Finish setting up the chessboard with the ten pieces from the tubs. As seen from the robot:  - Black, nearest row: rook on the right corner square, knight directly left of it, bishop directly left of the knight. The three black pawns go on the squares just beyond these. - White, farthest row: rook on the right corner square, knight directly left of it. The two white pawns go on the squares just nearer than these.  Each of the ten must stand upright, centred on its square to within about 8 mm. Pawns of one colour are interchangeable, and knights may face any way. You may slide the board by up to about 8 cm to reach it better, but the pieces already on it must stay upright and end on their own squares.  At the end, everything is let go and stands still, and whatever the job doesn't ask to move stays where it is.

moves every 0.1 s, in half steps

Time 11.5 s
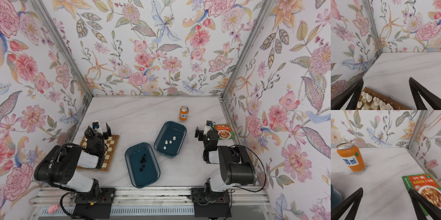C551 R563699377512535593599499488094 L398685374466502594592519533095

L519504485493510495460
L538508469486520493460
L551510454477530489460
L563520451468538487475
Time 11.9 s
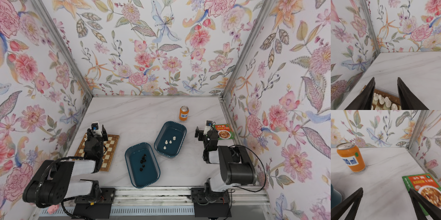C551 R563699377512535593599499488094 L401682369471504596594518528046

L567542450458542487484
L571566449448544489500
L572578447443546492500
L574574447441546493500
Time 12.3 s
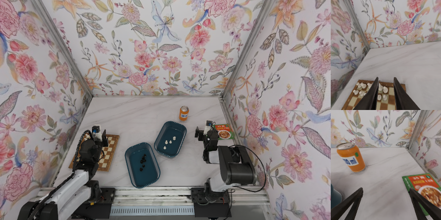C551 R563699377512535593599499488094 L410683360492520598599516505031

L574556447446546496500
L574544445450546497500
L573538441452546498500
L570534439453546502500
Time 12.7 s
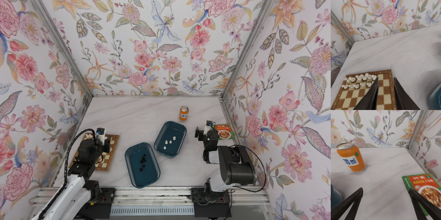C551 R563699377512535593599499488094 L420687351511539591598513482031

L570530439456548504500
L568524438458548505500
L566520436462546506500
L566518436463546508500
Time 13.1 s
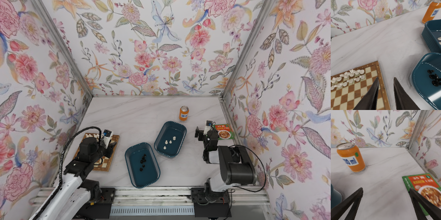C551 R563699377512535593599499488094 L427690343526555579592510462031

L564518437464546512500
L560516437464544514500
L555514436467544516500
L553512437469544515500
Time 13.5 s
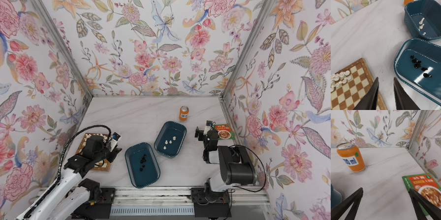C551 R563699377512535593599499488094 L437692332539571559579508439031

L552512437469542517500
L552510437469542517500
L550508440471542519500
L541508444476538520500
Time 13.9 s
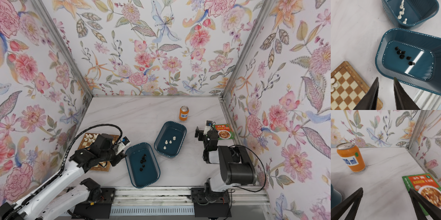C551 R563699377512535593599499488094 L445693323543582539563504422031

L527506457481528517500
L520504463485522516500
L516502470489518515500
L516500472490518512500
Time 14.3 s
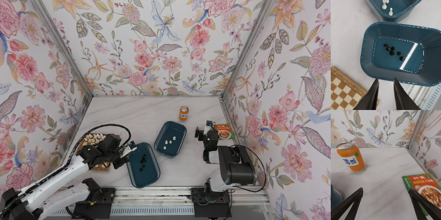C551 R563699377512535593599499488094 L449695317541587526551501414031

L513498477492516512500
L508498482492512510500
L507498484494510510500
L505500485494508510500
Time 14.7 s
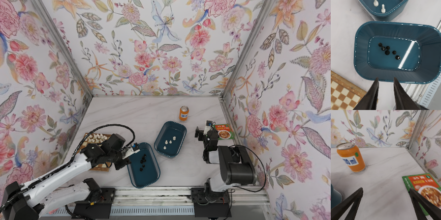C551 R563699377512535593599499488094 L451695315539589521546500411031

L506500482496508509500
L508498482496508509500
L503496487497504507500
L499496494
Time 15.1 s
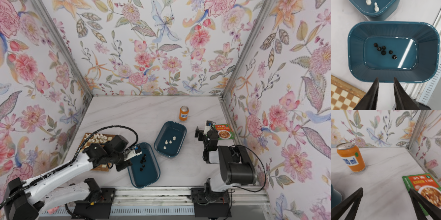C551 R563699377512535593599499488094 L453696312538591518541501409031

L495496497
L495496497
L495496497
L497496497
L497496497
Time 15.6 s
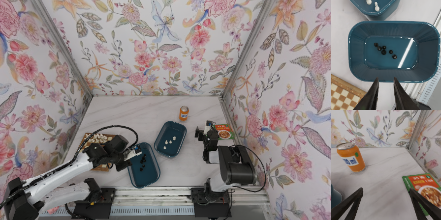C551 R563699377512535593599499488094 L453695312537591518541501409031

L497498497
L497500497
L497498497
L497498497
L497498497
L497498497
L497498497
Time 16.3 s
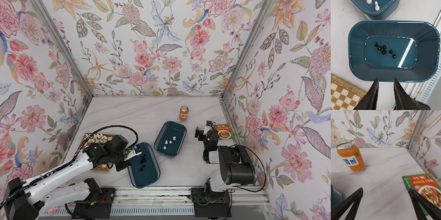C551 R563699377512535593599498488094 L452695312537591518542501409031

hold
hold
hold
hold
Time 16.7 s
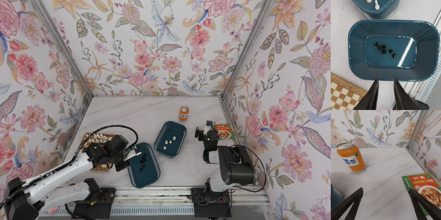C551 R563699377512535593599498488094 L452695312536592517542501409031

hold
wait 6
L522508499498502502491
L544514496499502504491
L565522496499500506495
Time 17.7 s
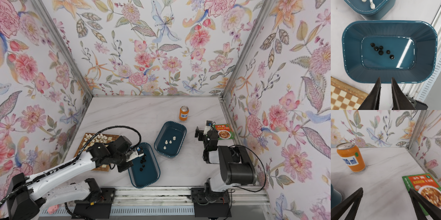C551 R563699377512535593599498488094 L456697310534593514539500408023

L566522502
L559518507506492501500
L544508513507492496500
L532512513505492497500
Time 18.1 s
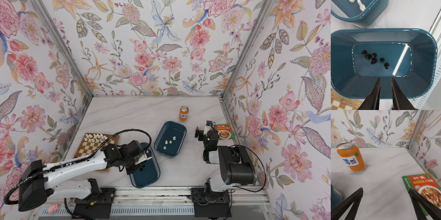C551 R563699377512535593599498488094 L464701309531594514539501408023

L523516513503494497500
L519520510
L516520507
L513518503
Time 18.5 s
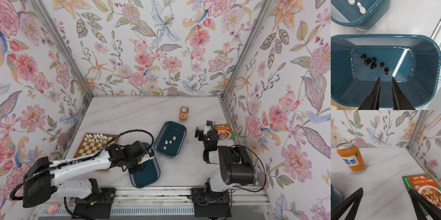C551 R563699377512535593599498488094 L467703310531594515540501408023

L506522501500498500500
L498528500499498504500
L491532498495498507500
L491528496497498507500
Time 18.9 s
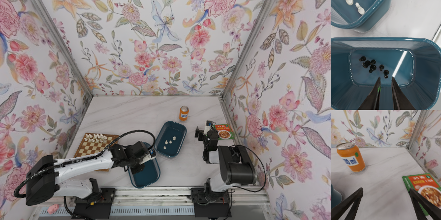C551 R563699377512535593599498488094 L468705310530594515540501409023

L491522496497498505500
L491516496
L489516496
L489516496
L489516496
L489516496
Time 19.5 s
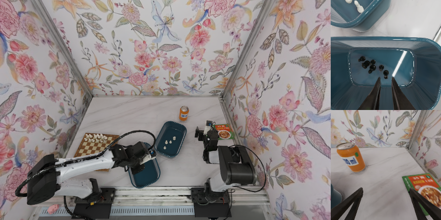C551 R563699377512535593599498488094 L468705310530594514541501409023

L489516496
L491514498
L496508499
hold
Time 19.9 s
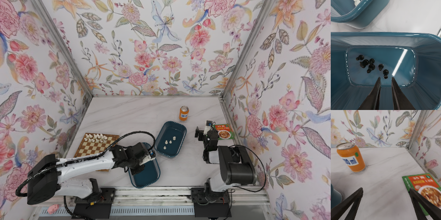C551 R563699377512535593599498488094 L467707310529595514541501409023

hold
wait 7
L494514499497500507500
L489530498492498512500
L487540497491500516500
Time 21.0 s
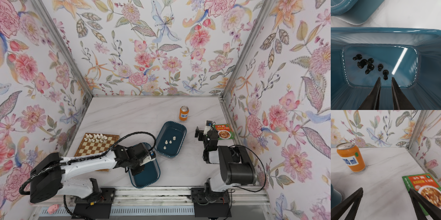C551 R563699377512535593599498488094 L466710309525596512541500409023

L487540495491500516500
L489526496494500512500
L493516497497500507500
L496506499499500504495
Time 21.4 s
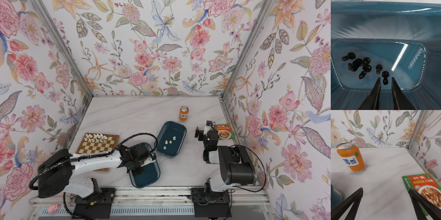C551 R563699377512535593599498488094 L465714309519598509541500409022

L496502499498500502495
L496502499498500502494
L498500498498500502494
L498500498498500502494
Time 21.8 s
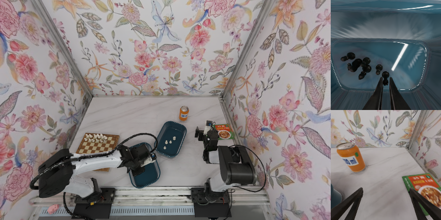C551 R563699377512535593599498488094 L465715309519598508541500409013

L498500498500500500495
L498498498500500500495
L498498498500500500495
L498498498500500500495
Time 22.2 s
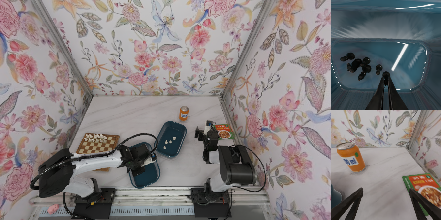C551 R563699377512535593599498488094 L465715309519598508541500409010

L498498498500500500495
L498498498500500500495
L500482502503500495507
L505466503506500488500
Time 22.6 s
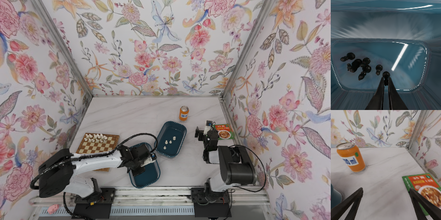C551 R563699377512535593599498488094 L465714309519598509541500409010

L507452505511500483500
L510444506512500481500
L508446506512500481500
L507448505511500483500
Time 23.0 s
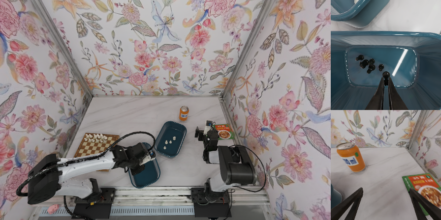C551 R563699377512535593599498488094 L467708310528595514541501409010

L503444505509500486500
L499438506508498488500
L479418509506490488500
L462396513505482487500
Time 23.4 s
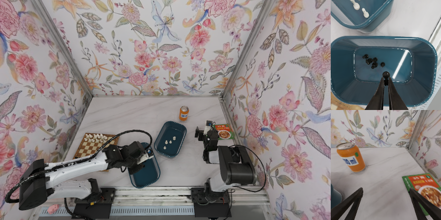C551 R563699377512535593599498488094 L466699311534592519543502410010

L440404516505472487500
L423428511503466487500
L423458505501468494500
L417478504499464494500
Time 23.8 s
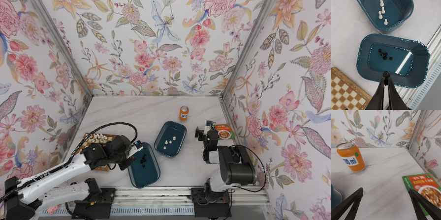C551 R563699377512535593599498488094 L457687314538588529558501419010

L411494504499460494500
L429502502499468496500
L433502501501466496500
L431502505503464493500
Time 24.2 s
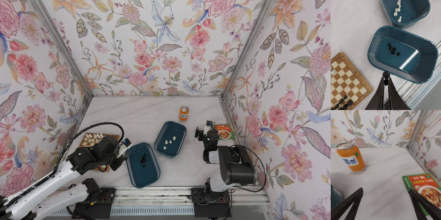C551 R563699377512535593599498488094 L446687316535586537572500431010

L418508510505454493500
L416508511505450495500
L424506507505452495500
L424508509505452495500
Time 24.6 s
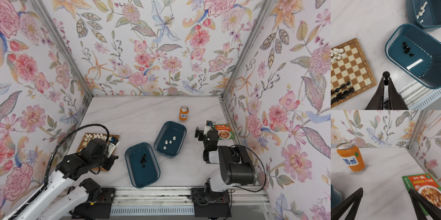C551 R563699377512535593599498488094 L434688319527583548588498453010

L422516509502450498500
L422516507502450500500
L424520509502452500500
L430520507502456500500
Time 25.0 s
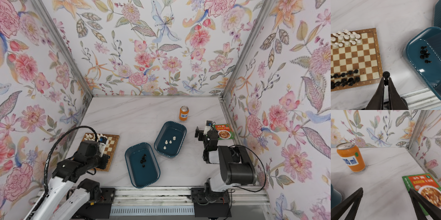C551 R563699377512535593599498488094 L422692321513584553598498480010

L450516507502468500500
L471516507502480502500
L481518508502488502500
L482520510502488502500
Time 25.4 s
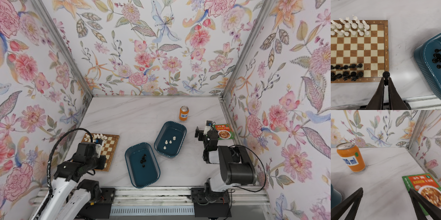C551 R563699377512535593599498488094 L417697321506586551600498492010

L482514512504488501500
L487508513504490501500
L490506512502494500500
L494508510498496500500
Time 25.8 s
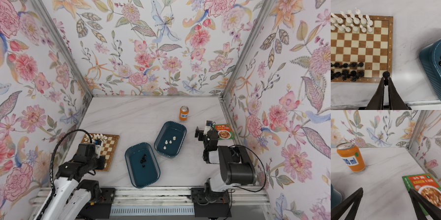C551 R563699377512535593599498488094 L415700322503587550600498497010

L495512507494498501500
L499514504490500502500
L499508506494500501500
L499500506
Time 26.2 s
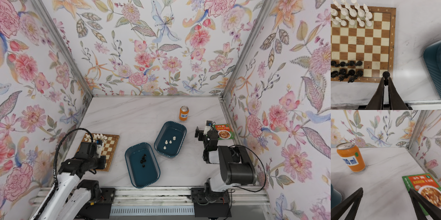C551 R563699377512535593599498488094 L415703321502590544600499497010

L500494508
L500492508
L500492508
L498492509
L498492509
L500492508
L500492508
L500492508
L500492508
L500492508
L500492508
L498492509
L498492509
L500492508
L500492508
L500492508
L498492509
L500492508
L500492508
L500492508
L498492509
L500492508
L500492508
L500492508
L494494512504498499500
L491498514504494499500
L490504512504494501500
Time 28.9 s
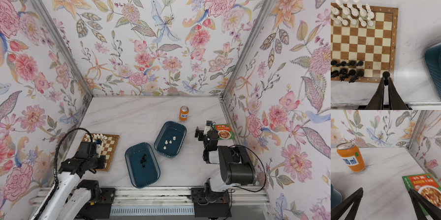C551 R563699377512535593599498488094 L414703322501590544600499500010

L495512507
L496520501
L498522498
L498516500506500501500
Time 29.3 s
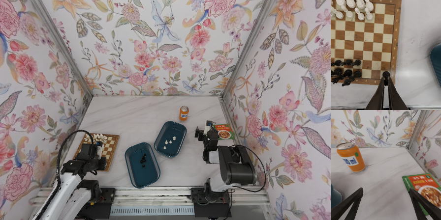C551 R563699377512535593599498488094 L413708320501590543600499500010

L497510503508500500500
L497506505508500500500
L497506505508500500500
L498506502506500501500
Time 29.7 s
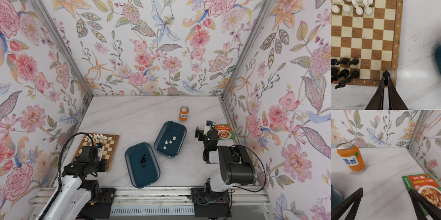C551 R563699377512535593599498488094 L413711319501590544600499500010

L498506502
L498504502
L498504500
L498506498
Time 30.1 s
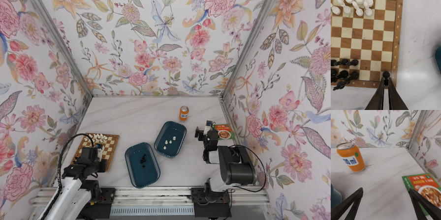C551 R563699377512535593599498488094 L413711320501589546600499500010

L498504498
L498504498
L497504497
L499504496
L499506496
L497504497
L497504497
L497504497
L497504497
L499504496
L499504496
L497504497
L497504497
L499504496
L499504496
L497504497
L497504497
L499504496
L499504496
L497504497
L497504497
L499504496
L499504496
L498496502506500501500
L497486507514500499500
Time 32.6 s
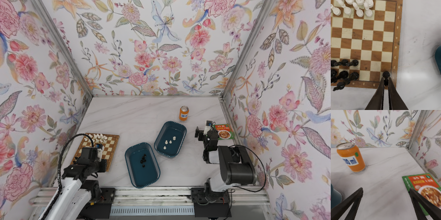C551 R563699377512535593599498488094 L413711320501588547600499500010

L497482507516500498500
L499480504514500499500
L500490500506502501500
L501498496500502500500
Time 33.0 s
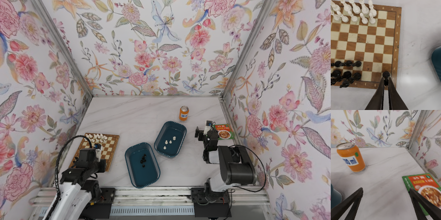C551 R563699377512535593599498488094 L413709321501585553600498502010

L501506494494502501500
L503510493490502500500
L503510493490502500500
L500510492490502500500
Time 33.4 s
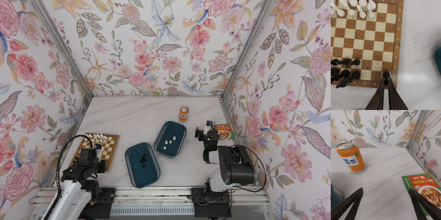C551 R563699377512535593599498488094 L413711320500587549600499502010

L501508494492502500500
L501504496494502501500
L501504496
L501504496
